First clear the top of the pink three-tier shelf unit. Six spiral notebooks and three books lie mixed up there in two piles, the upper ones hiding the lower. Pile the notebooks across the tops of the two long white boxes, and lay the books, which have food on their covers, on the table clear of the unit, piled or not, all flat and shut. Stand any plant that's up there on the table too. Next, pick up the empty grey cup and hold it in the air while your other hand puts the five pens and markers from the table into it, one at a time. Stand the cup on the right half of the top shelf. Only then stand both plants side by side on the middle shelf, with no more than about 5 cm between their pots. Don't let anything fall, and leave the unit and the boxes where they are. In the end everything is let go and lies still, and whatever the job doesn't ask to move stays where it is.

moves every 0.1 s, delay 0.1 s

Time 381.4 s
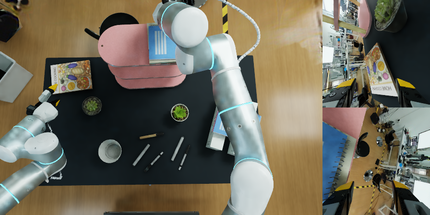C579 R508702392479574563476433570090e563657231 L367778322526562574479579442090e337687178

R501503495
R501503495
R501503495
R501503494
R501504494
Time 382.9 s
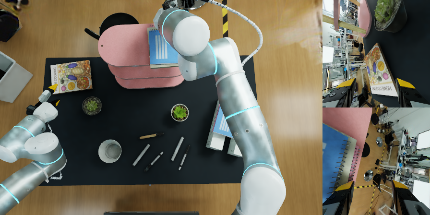C579 R508701386478574564476433570089e568653228 L367778322526562574479579442090e337687178

R500500500500500500500
R500500500
hold
hold
hold
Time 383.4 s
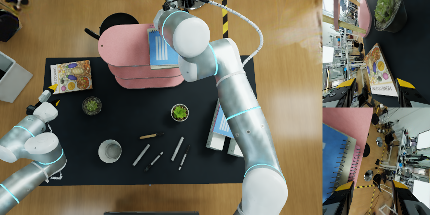C579 R508701385478574564476433570089e569653227 L367778322526562574479579442090e337687178

hold
R500501502499500500500
R500501503498500499500
R499500505497500499500
R499499506497500499500
R499498506
R500498506498500500500
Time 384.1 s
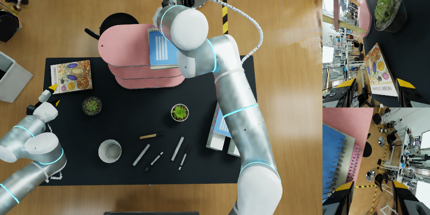C579 R508702386480577561475436573089e566653229 L367778322526562574479579442090e337687178

R500499506497500499500
R499498507498500499500
R499498506
R500500504498500500500
R500501504497500500500
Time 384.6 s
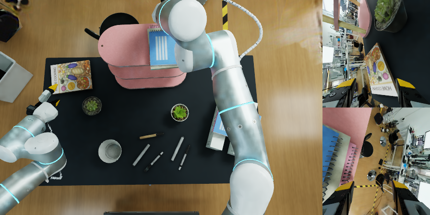C579 R508702389481579558474439575089e561654231 L367778322526562574479579442090e337687178

R499500506498500500500
R499502506498500499500
R500502505
R500502503
R501503501
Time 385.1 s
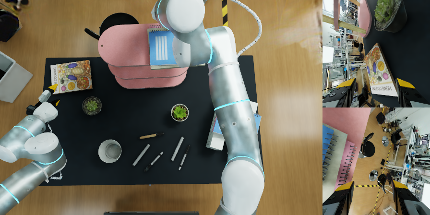C579 R508703390482582555473442577089e557656232 L367778322526562574479579442090e337687178

R501504500
R500505499
R499504499
R500503498
R501501497
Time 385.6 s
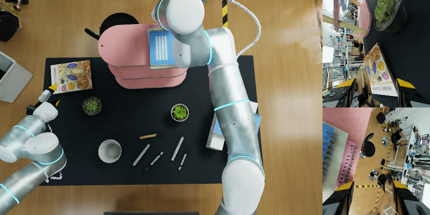C579 R508705390482582555473442577089e557656232 L367778322526562574479579442090e337687178

R502502496
R502502495
R501502495
R501502495
R501502495
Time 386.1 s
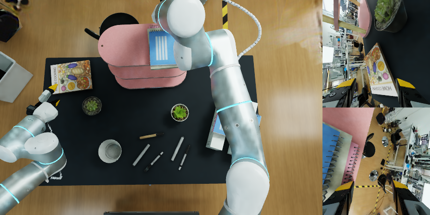C579 R508705388481581555474442577089e560655231 L367778322526562574479579442090e337687178

R502502495
R502502495
R502503495
R501503494
R501503494
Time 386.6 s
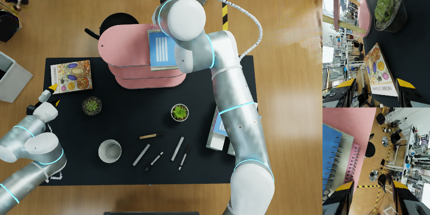C579 R508704386481581555474442577089e562653230 L367778322526562574479579442090e337687178

R501503496
R501503496
R501504495
R501504494
R501504494
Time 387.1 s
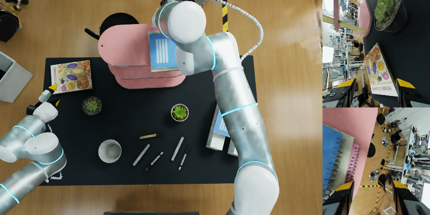C579 R508704384481581555474442577089e564652229 L367778322526562574479579442090e337687178

R501504496
R501504496
R501505495
R501505494
R501505494
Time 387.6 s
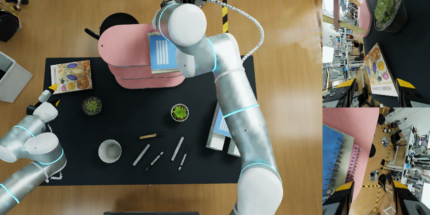C579 R508704382481581555474441577089e566651228 L367778322526562574479579442090e337687178

R501505495
R501505495
R501505495
R501505494
R501506494
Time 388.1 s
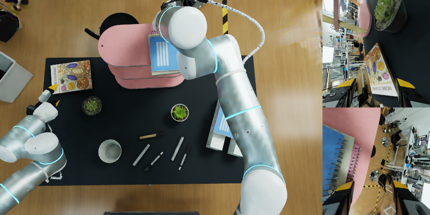C579 R508704381481581555474441577088e568650227 L367778322526562574479579442090e337687178

R501506495
R501506495
R501506494
R501506493
R501506493
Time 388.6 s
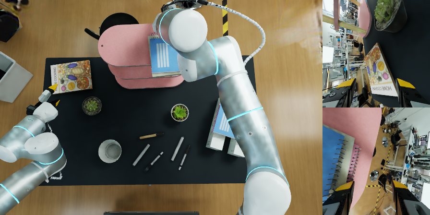C579 R508704379481581556474441577088e569649226 L367778322526562574479579442090e337687178

R501506495
R501506497
R501506498
R500506498
R500506498
R501506498
R501506498
R500506499
R500506499
R500498501
R500489504
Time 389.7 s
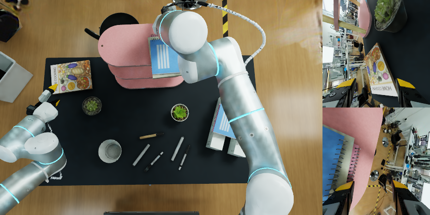C579 R509704378481581555474442577088e570649225 L367778322526562574479579442090e337687178

R500484498
R501480493
R503488487
R502495486
R501501489
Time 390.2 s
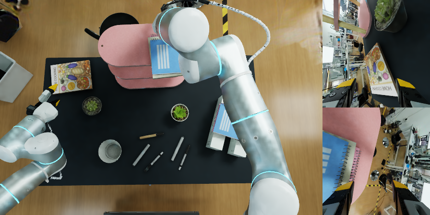C579 R509698374481582555474442577089e571646223 L367778322526562574479579442090e337687178

R502502489
R503501487
R503499489
R503500489
R502500487
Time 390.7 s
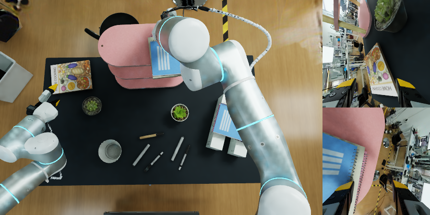C579 R509698368481582555473442577089e576643220 L367778322526562574479579442090e337687178

R502501489
R502501489
R503501487
R503501489
R506485487502499501500
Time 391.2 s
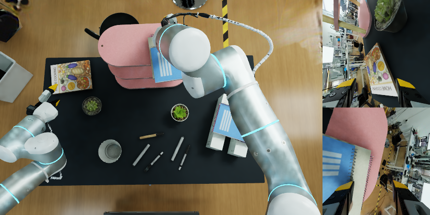C579 R509698363481582555473442577089e581641215 L367778322526562574479579442090e337687178

R509468484505498503500
R516460474510497506500
R519463465513497507500
R522473457512496506500
R520475456512495506500
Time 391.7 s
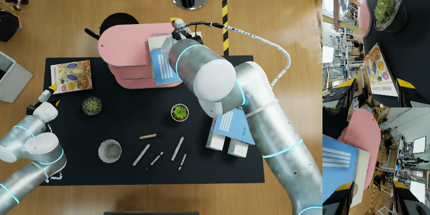C579 R514683351472571565475430566089e595640202 L367778322526562574479579442090e337687178

R521473457512496507500
R521474457512496507500
R520474457512496506500
R520474457512496506500
R519473458513496507500
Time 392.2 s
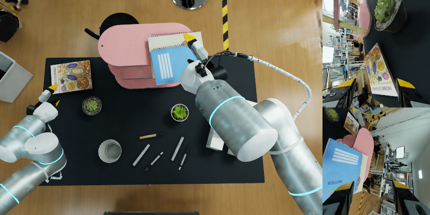C579 R522669330460551576480414547089e616648181 L367778322526562574479579442090e337687178

R520473458513496507500
R513487474507498504500
R506497490
hold
hold
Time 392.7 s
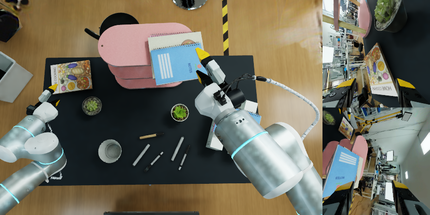C579 R528661317453537580484407534089e625659167 L367778322526562574479579442090e337687178

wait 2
R503505501e501503499
R507518501502499501500e503510498
R513536499504498502500e506520495
R516555495504499504500e508528493
R517564489505500504500e508532492
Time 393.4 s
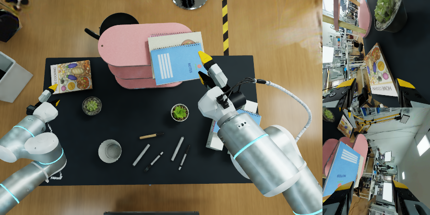C579 R532668317451531582486405528089e627663166 L367778322526562574479579442090e337687178

R515566483505500503500e507533491
R514562480504500503500e506531491
R510550481503501503500e504525493
R505534486e502515496
R501514494e501506498
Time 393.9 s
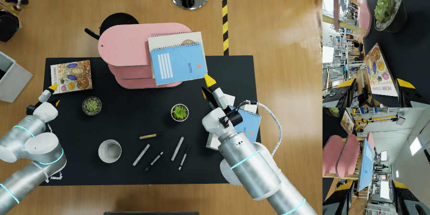C579 R539693310451521584491402519089e630677162 L367778322526562574479579442090e337687178

R500503498
hold
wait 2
R495502503501499502500e499507507
R484507509505498504500e495520525
R468517515507497506500e488534546
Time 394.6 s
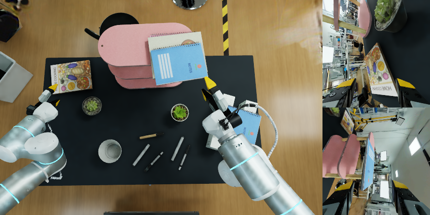C579 R539695310450518585492402516089e629681164 L367778322526562574479579442090e337687178

R457524519508498506500e480542559
R454525518508499505500e473541561
R457522514507500503500e472533553
R475513511505501500500e479520535
R485508505e490508517
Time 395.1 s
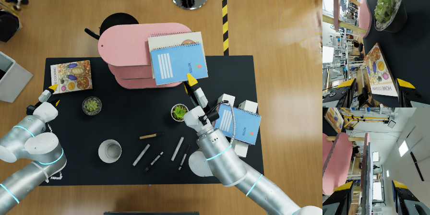C579 R523703317450501586500400501089e620698187 L367778322526562574479579442090e337687178

R496502502
hold
hold
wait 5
R500500500500500500460
R500500500500500500460
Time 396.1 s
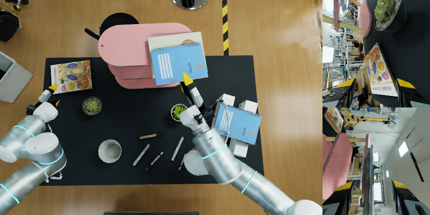C579 R520704318449500586500400500083e618699190 L367778322526562574479579442090e337687178

R500500500500500500460
R500500500500500500460
R500500500500500500460
R500500500500500500471
R509485493500502500489
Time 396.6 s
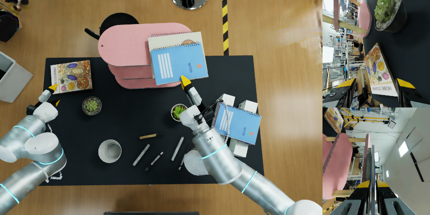C579 R520704318449500586500400500010e618697190 L367778322526562574479579442090e337687178

R518471485499503500491
R522465476499503500491
R527467472498504501491
R530470471498505501491
R530469471498504501491
